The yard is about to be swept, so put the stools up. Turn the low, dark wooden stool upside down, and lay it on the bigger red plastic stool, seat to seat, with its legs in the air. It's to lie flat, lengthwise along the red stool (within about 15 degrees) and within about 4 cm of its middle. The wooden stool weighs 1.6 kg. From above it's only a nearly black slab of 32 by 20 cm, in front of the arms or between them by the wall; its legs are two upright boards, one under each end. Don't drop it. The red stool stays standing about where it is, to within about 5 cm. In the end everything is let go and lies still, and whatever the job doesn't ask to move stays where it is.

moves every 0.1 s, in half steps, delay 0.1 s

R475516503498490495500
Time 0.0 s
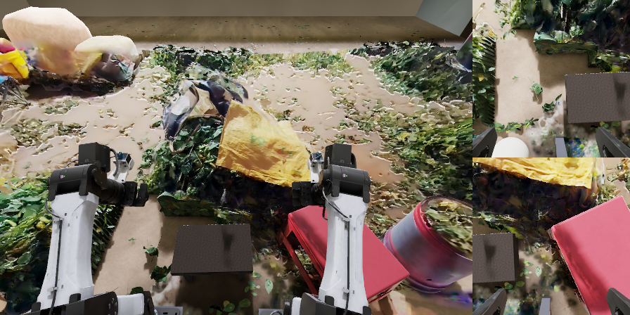C545 R556640350500588548600503496095 L419639350500589546600501498095

R448532506497478490500
R438540506496474488500
R439540502498472484500
R445538504501474481500
R449536504502476484500
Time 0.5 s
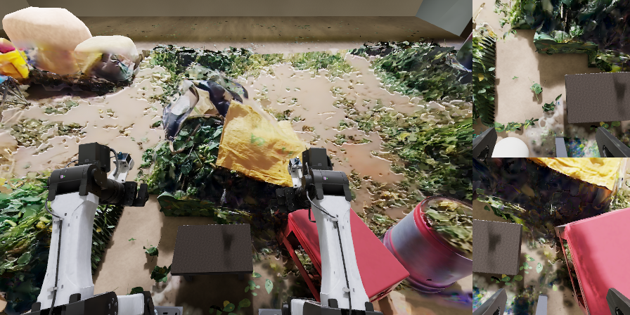C545 R543649350495590543599497516095 L419639350500589546600501498095

R449540504503476482500
R448542506504474480500
R449540504505476483500
R450540502505476481500
R450540502507476481500
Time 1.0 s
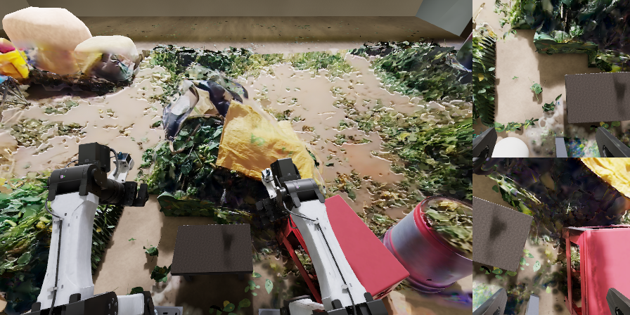C545 R530659350496591541593489536095 L419639350500589546600501498095

R452538501507476481500
R451540498507476481500
R449542497507476481500
R448546495507474481500
R447548492507474483500
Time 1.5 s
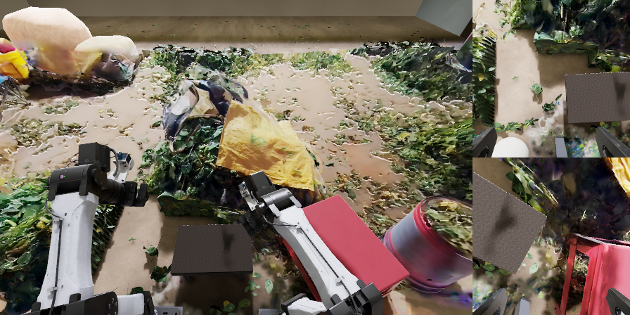C545 R517669347496591541582479554095 L419639350500589546600501498095

R448550490507476483500
R444554489505474481500
R465538497506484485500
R464538492505484487500
R460540486507482488500
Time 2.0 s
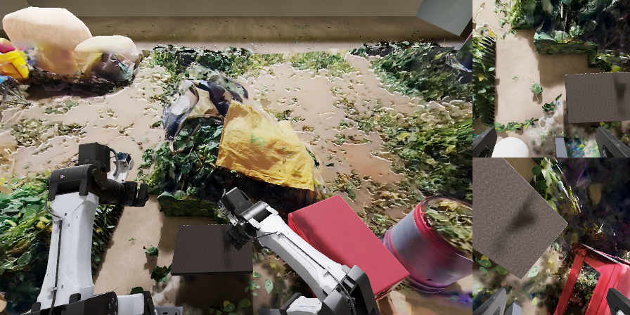C545 R506678343496591542570472566095 L419639350500589546600501498095

R449552476506476485500
R462542481503482486500
R466542482505484487500
R463542479507482488500
R454552469508478486500
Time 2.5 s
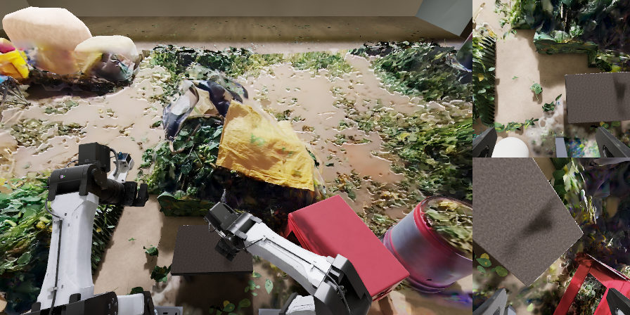C545 R496686337495590543556467576095 L419639350500589546600501498095

R468542477505484487500
R469540479509486488500
R466542478511484489500
R457554466510478487500
R471542476507484488500
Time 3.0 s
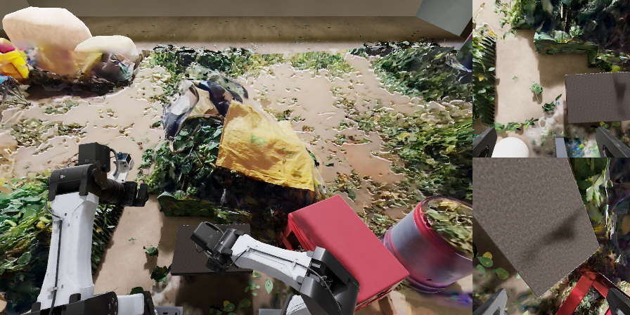C545 R486696330494590543539462584095 L419639350500589546600501498095

R471542480511484489500
R468544479513482488500
R462554472514478486500
R457564472515474484500
R459562484518474486500
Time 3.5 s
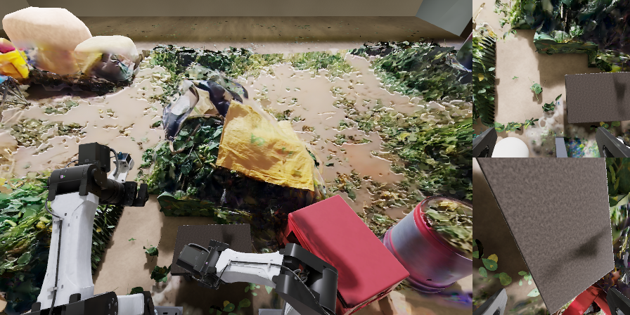C545 R478706322492589546523457587095 L419639350500589546600501498095

R462554494520474487500
R476534501516482491500
R480526512516486491500
R485524518516488491500
R487528516515488489500
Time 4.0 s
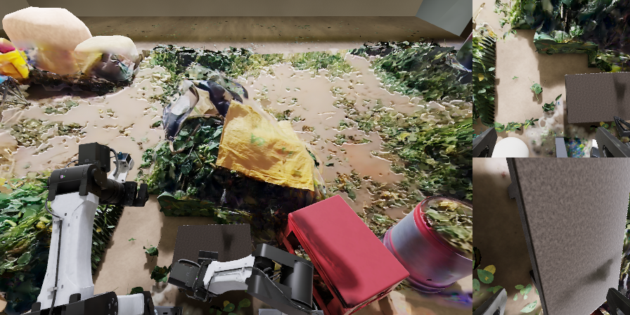C545 R471715321490585551510450586095 L419639350500589546600501498095

R488526515514490491500
R489518513514490492500
R490516513512492492500
R494516510512492492500
R496516511510494491500
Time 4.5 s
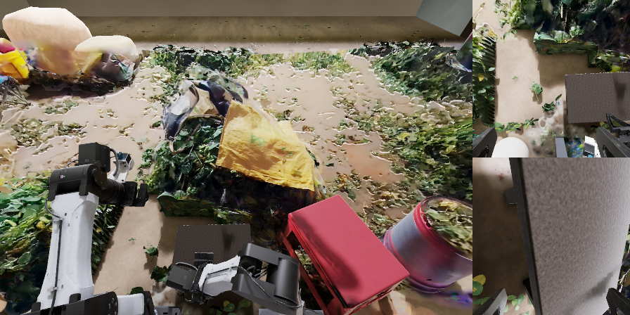C545 R469719323489583554503446584095 L419639350500589546600501498095

R494514510512494492500
R496510509509494493500
R497506507509496495500
R499500508507498494500
R502500505507500494500
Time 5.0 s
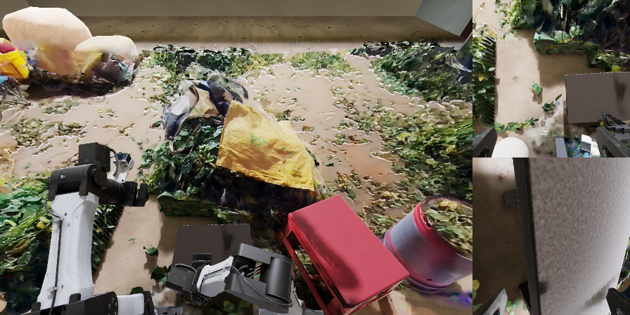C545 R467721323488582556500444583095 L419639350500589546600501498095

R505502504505500493500
R504500506505500493500
R503500503504500495500
R503500503
R504500501
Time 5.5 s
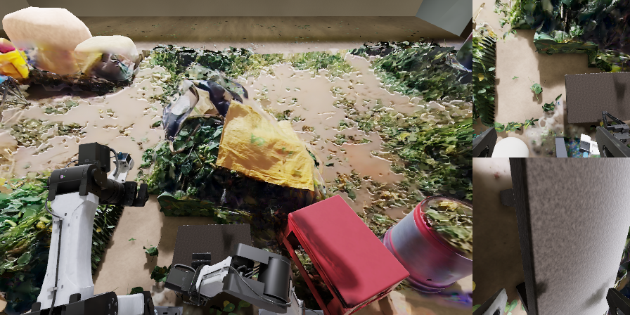C545 R467721324490581558499442581095 L419639350500589546600501498095

hold
hold
hold
hold
R501514509506500500500
